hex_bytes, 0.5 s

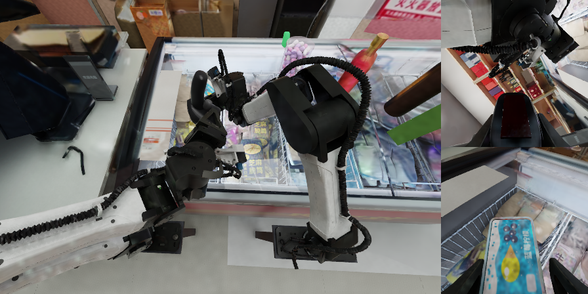R -41 539 481, -53 47 71, 80 -1 60, 72. L -34 363 249, 15 16 98, -52 85 -6, 43. Camera 545, -2 90 43, 100 2 0

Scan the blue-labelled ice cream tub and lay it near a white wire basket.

8047FF7FB80480380C58A800800800800800800CA8
